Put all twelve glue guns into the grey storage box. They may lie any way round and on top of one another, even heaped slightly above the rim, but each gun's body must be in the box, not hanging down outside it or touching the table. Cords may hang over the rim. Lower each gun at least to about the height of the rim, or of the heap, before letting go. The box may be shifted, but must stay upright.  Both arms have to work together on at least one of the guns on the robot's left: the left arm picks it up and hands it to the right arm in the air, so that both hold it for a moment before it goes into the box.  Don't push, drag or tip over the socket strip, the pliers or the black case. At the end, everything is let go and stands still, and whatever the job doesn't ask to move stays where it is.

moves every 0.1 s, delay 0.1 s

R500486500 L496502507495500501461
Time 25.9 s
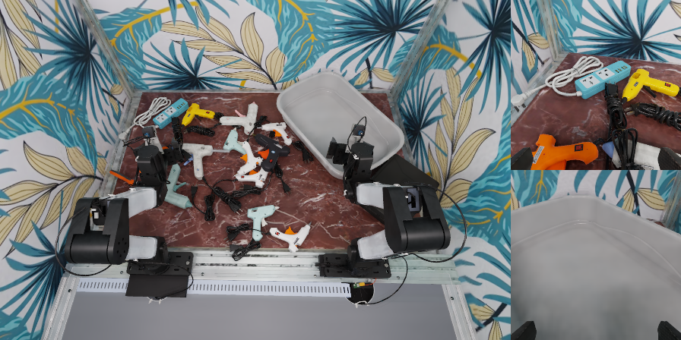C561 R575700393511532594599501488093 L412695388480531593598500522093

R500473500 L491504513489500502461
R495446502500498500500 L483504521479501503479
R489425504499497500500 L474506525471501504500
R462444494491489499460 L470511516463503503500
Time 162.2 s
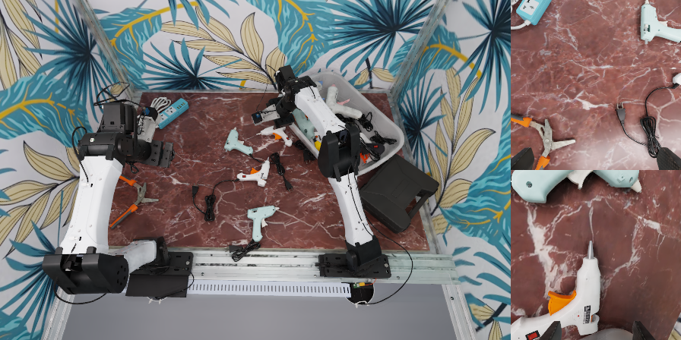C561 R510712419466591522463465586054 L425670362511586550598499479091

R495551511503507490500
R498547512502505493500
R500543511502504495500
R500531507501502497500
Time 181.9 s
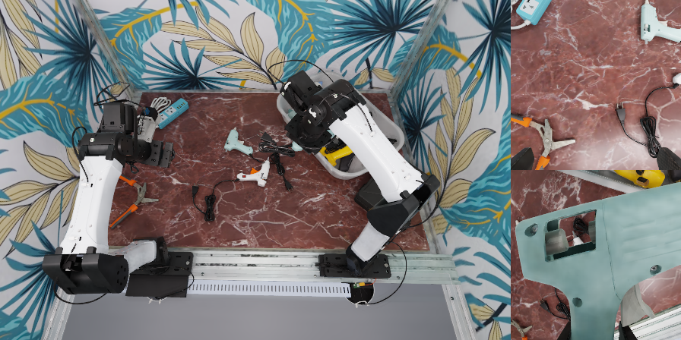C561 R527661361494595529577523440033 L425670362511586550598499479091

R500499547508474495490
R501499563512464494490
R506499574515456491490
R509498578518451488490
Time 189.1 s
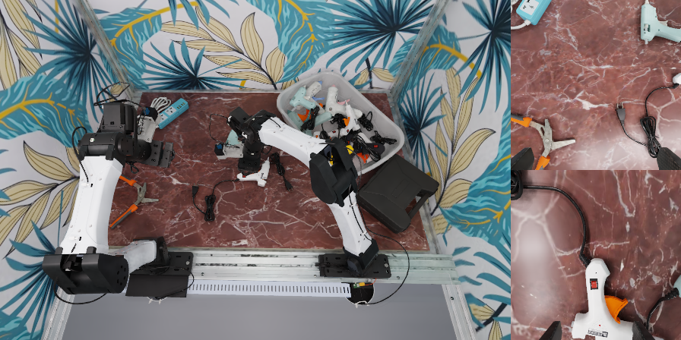C561 R486715370480598501506500600054 L425670362511586550598499479091

R499541499501497491500
R498531502503498496500
R497528503503499498500
R499523501502499498500
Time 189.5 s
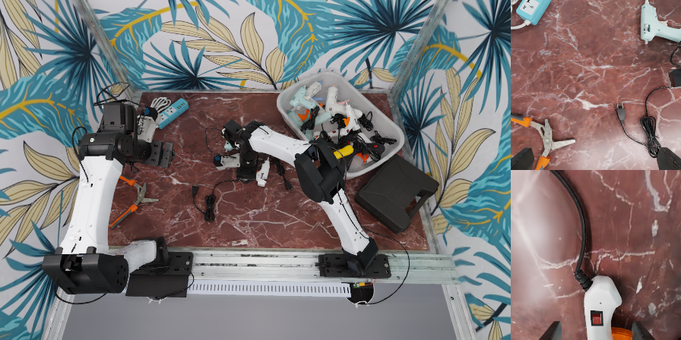C561 R486727369488599500503501600054 L425670362511586550598499479091

R499518500501499497500
R500512498501499497500
R500509497
R500509497
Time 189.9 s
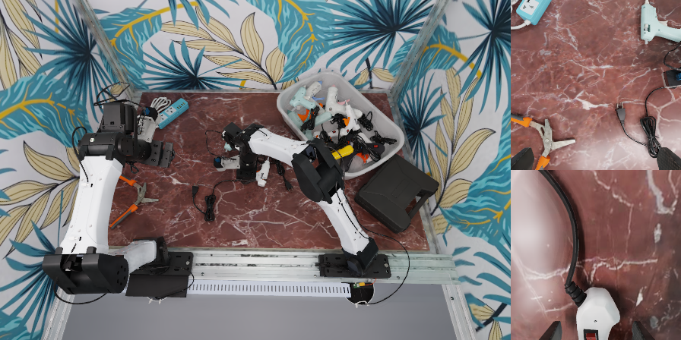C561 R486730370488599501503500600054 L425670362511586550598499479091

R501509496
R501508496
R502507497
R502504499
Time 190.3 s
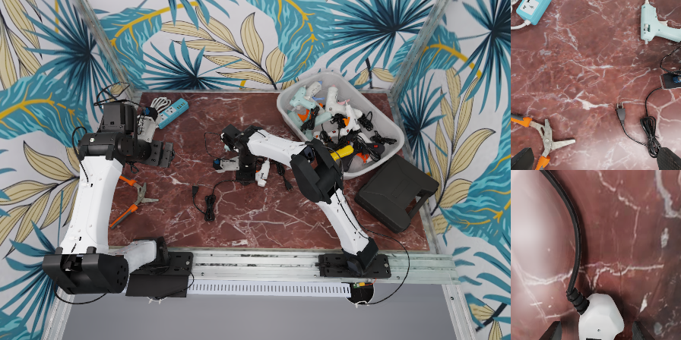C561 R485731370489599501502499600054 L425670362511586550598499479091

R502502500
R502502500
R502502499
R502502499
R501502499
R501502499
R501502499
R501502499
R501502499
R501502499
R501502499499500500460
R501502499499500500460
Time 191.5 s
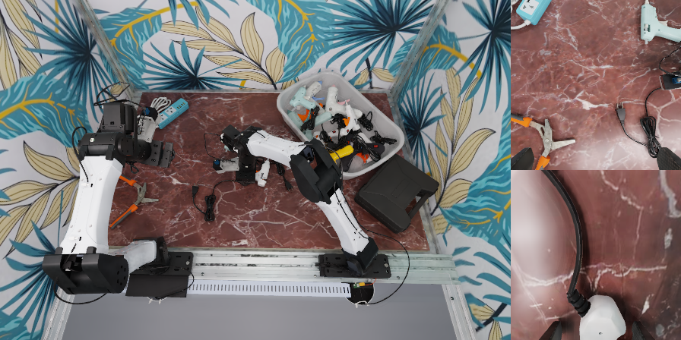C561 R485732370490599502502499600045 L425670362511586550598499479091

R501502499499500500465
R501501499499500500474
R501501500499500500474
R501502500499500500474
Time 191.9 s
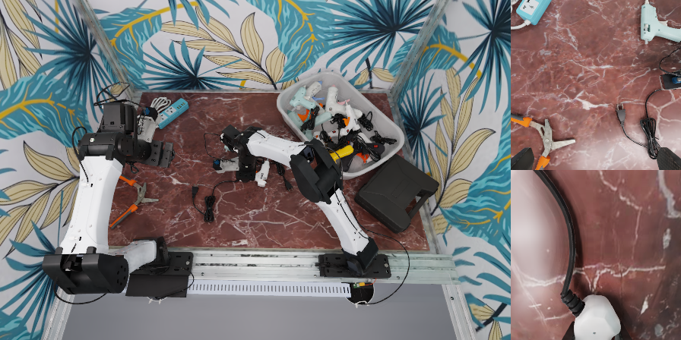C561 R485732370490599502502498600027 L425670362511586550598499479091

R500489500
R500476500
R500460500
R499444501
R498421504502500503490
R499407504502500503490
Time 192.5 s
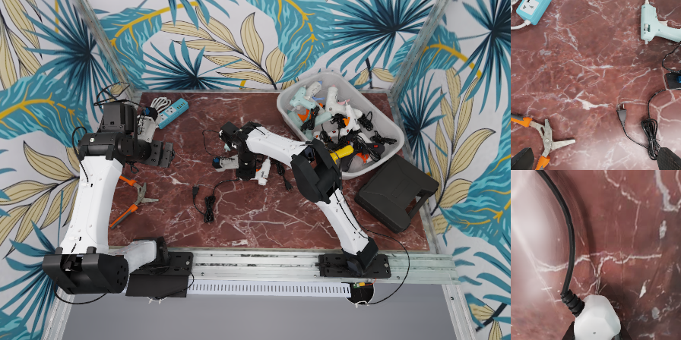C561 R486726369492600499502501600027 L425670362511586550598499479091

R510399512505503506490
R522399518506506507490
R540411526508511509490
R550414536511514512490
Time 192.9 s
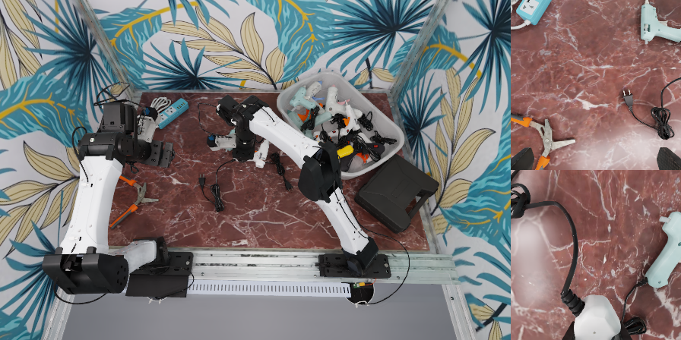C561 R485700376485599506506495600027 L425670362511586550598499479091

R556417536515515513490
R554406536520515517490
R552396532525514519490
R552394529528514519490
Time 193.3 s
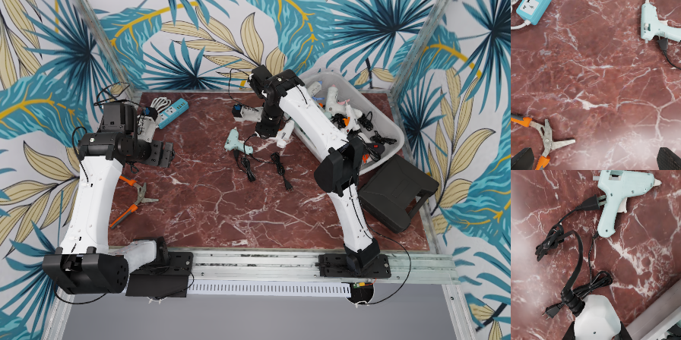C561 R505684389481597517525489596027 L425670362511586550598499479091

R552398524528513517490
R552403520528513516490
R542417513525510513490
R531425507524507511490
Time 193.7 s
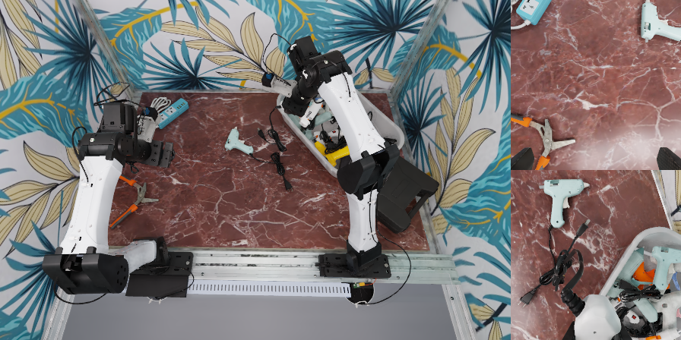C561 R523663397476589538543475587027 L425670362511586550598499479091

R516440502519503509490
R504452499516501507490
R500460499513500506490
R499461499513499506490
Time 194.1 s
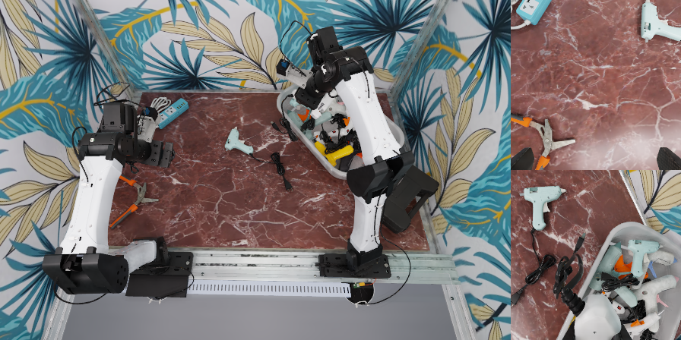C561 R529656399475585546548470582027 L425670362511586550598499479091

R499461499513499506490
R500461499513499506490
R500463498512500505490
R501468498510500504490
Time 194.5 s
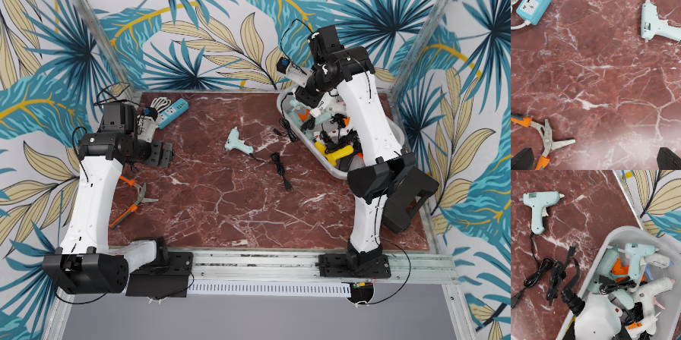C561 R529653399473583549549468581027 L425670362511586550598499479091

R501479499507500503490
R500493501503500501490
R499503502
R499509502
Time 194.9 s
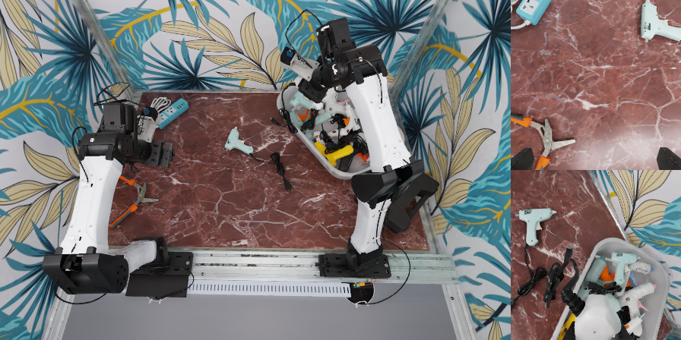C561 R529644398470577557550462578027 L425670362511586550598499479091

R500509502
R500509502
R500508502
R499508502
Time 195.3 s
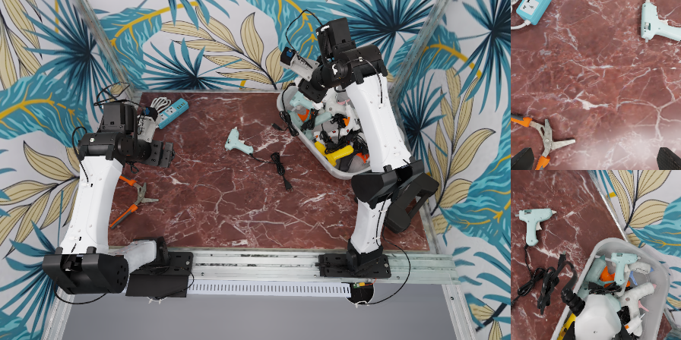C561 R529644398470577557550462578027 L425670362511586550598499479091

R499507502
R500506501
R500504500
hold
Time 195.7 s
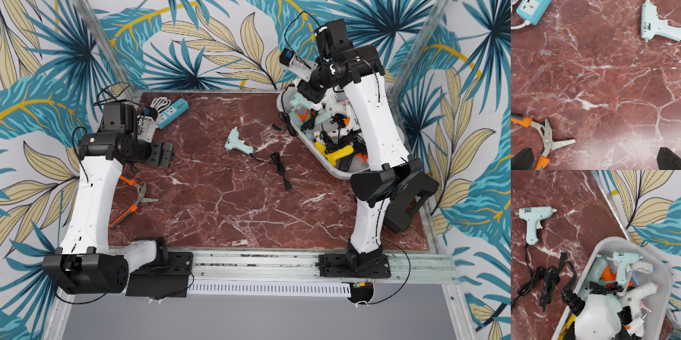C561 R529646399470578555550463579027 L425670362511586550598499479091

hold
hold
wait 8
R509500508501504501490
R518500517501508503490
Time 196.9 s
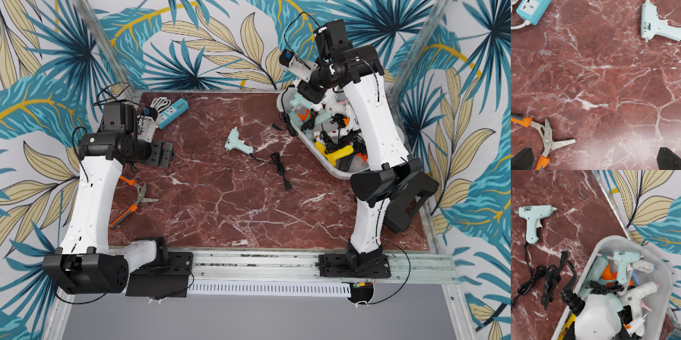C561 R529647399471578555550463579027 L425670362511586550598499479091

R535501533503515505490
R550500548505522507490
R560502556507526509490
R563505559507527509490
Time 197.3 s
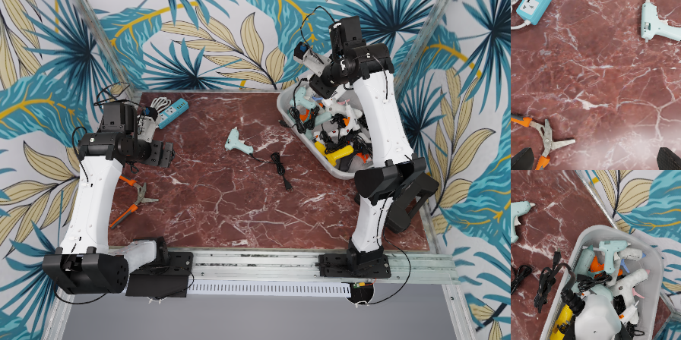C561 R541647406477577560562464570027 L425670362511586550598499479091

R567505556509527510490
R570503553510527510490
R569513545506525509490
R566524541502524507490
